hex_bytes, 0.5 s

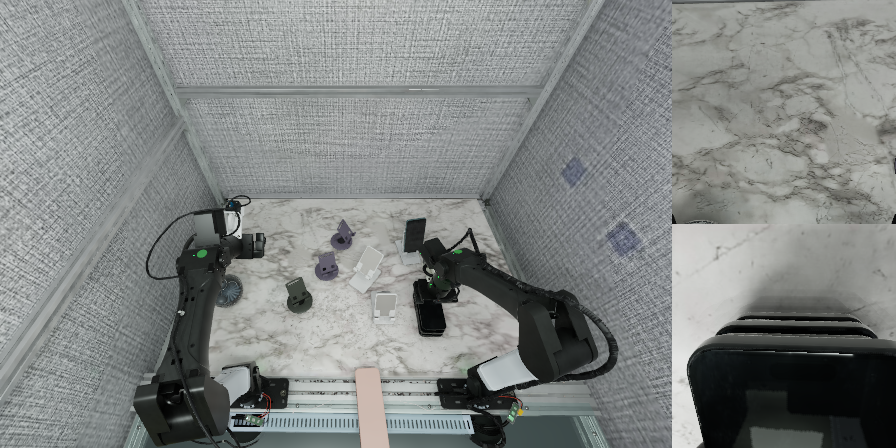R 286 821 371, 0 100 6, 100 0 1, 73. L -261 629 465, 5 68 73, 100 -1 -6, 98. Camera 876, -1 77 64, 100 1 0

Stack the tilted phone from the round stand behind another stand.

8157FF7F98018167F0AE6800800800800800800008
